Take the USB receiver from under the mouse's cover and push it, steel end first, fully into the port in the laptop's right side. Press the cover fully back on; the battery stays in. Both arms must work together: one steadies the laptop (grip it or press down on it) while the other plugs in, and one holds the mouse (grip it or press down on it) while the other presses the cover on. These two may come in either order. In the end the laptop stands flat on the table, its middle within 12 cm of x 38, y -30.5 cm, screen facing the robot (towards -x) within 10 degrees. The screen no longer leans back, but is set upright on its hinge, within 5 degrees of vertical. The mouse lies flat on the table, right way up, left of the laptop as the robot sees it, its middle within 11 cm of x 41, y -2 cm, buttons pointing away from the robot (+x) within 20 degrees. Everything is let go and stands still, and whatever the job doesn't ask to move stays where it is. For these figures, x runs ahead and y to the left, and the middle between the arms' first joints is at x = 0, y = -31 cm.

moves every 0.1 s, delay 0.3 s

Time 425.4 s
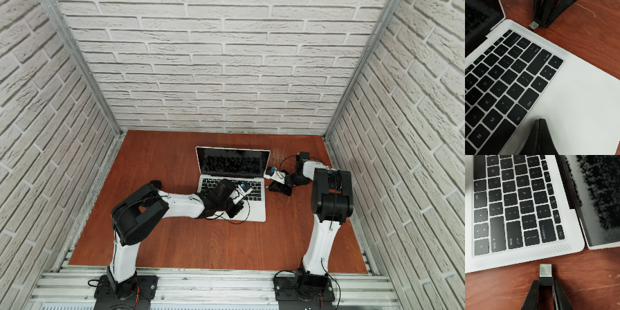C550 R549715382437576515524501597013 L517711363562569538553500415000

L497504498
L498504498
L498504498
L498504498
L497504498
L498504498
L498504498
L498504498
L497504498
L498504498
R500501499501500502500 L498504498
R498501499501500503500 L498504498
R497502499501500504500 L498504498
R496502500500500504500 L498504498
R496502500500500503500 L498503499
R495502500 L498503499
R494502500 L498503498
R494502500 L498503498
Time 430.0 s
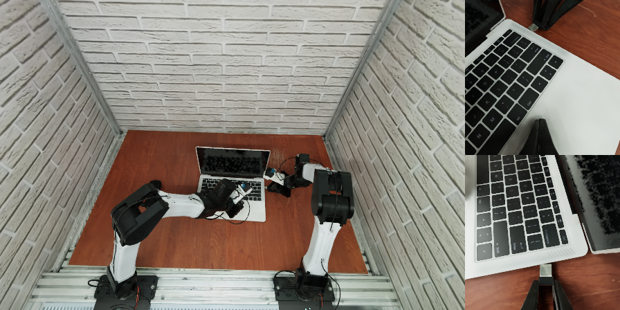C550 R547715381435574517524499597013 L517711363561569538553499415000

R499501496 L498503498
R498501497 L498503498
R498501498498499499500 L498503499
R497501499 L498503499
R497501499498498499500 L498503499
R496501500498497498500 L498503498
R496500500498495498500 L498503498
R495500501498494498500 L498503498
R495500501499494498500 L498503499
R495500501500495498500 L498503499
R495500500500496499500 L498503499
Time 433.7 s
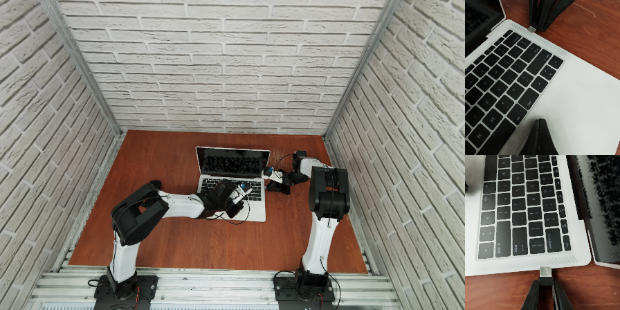C550 R546715382435576509514500599013 L517711363562569538553500415000

R496494501501496500500 L496510496
R496493501501496500500 L496510496
R496493501501497501500 L496510496
R496493501 L496511496
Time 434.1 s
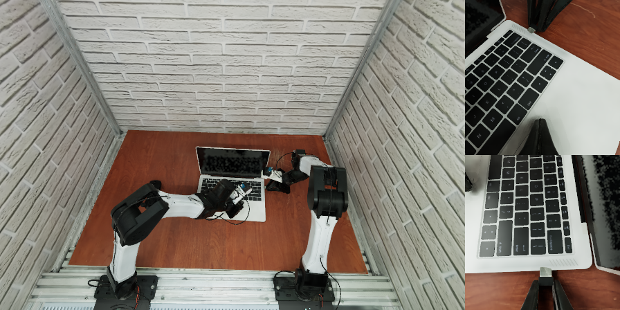C550 R546715382435576505510501600013 L517711363562568538553500415000

R495494501 L496510496
R494495501 L496510496
R493496501 L496511496
R492496501 L496510496
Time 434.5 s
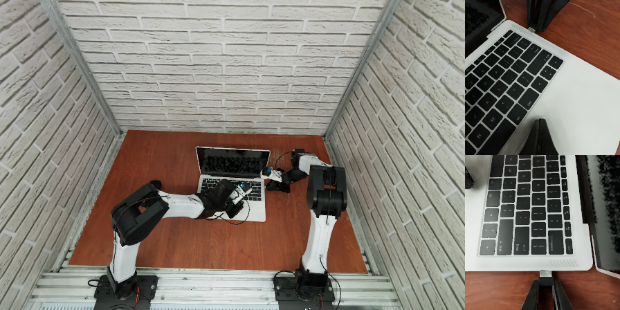C550 R546715382436577504507501600013 L517711363562568538553500415000

R491497501501500501500 L496510496
R490498501 L496510496
R490498501 L496510496
R490498501 L496510496
R490498501 L496511496
R490498501 L496511496
R493499501 L496510496
R495500500 L496510496
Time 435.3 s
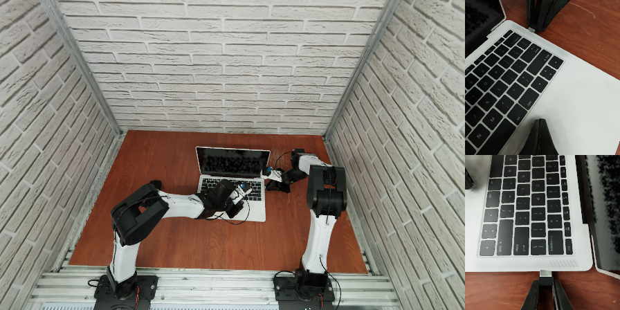C550 R545715382436577504507501600013 L517711363562568538553500415000

R495500500 L496510496
R495500500 L496510496
R495500500 L496511496
R495500500 L496510496
R495500500 L496511496
R495500500 L496510496
R495500500 L496510496
R495500500 L496510496
R495500500 L496510496
R495500500 L496511496
R495500500 L496511496
R495500500 L496511496
R496500500 L496510496
R496499500501499503500 L496510496
R497499500501499504500 L496510496
R498498500501500505500 L496510496
R499497500500500506500 L496510496
R499497500500500506500 L496511496
R499497500500500506500 L496511496
R500497500500501504500 L496510496
R500497500500501503500 L496510496
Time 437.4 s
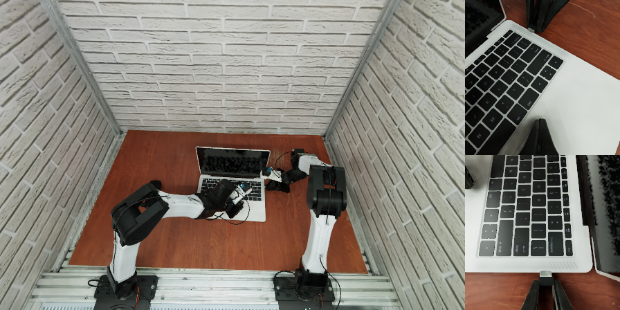C550 R545715382435576504506500600013 L517711363562568538553500415000

R499497500500502503500 L496511496
R499497500500502503500 L496510496
R498497500500502503500 L496511496
R497497500500502504500 L496510496
R497497500500501503500 L496511496
R497497500500501503500 L496510496
R496497500500501503500 L496511496
R495497500500501503500 L496511496
R493498500500501503500 L496511496
R492498500500501503500 L496510496
R491499500 L496510496
R490499500 L496511496
R490499500 L496510496
R490499500 L496511496
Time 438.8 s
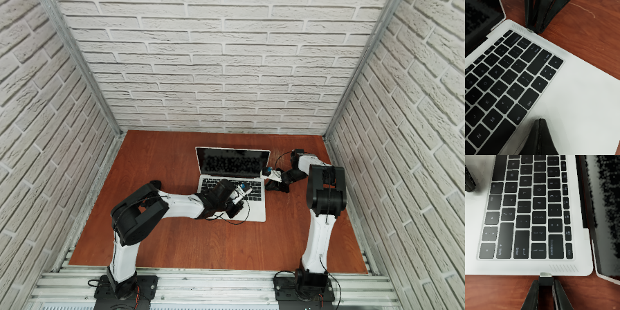C550 R545715382434575503506500600013 L517711363562568538553499415000

R490499500 L496511496
R490499500 L496510496
R492499500 L496510496
R494499500501500502500 L496511496
R496500500 L496511496
R498500500 L496511496
L496511496
L496511496
R498500500 L496511496
R498500500 L496511496
R498500500 L496511496
R498500500 L496510496
R498500500 L496510496
R498500500 L496511496
R498500500 L496510496
R498500500 L496511496
R498500500 L496510496
R498500500 L496511496
R498500500 L496511496
R498500500500500501500 L496511496
L496510496
R499500500500500500524 L496511496
R499500500500500500524 L496510496
R499500502501500500515 L496511496
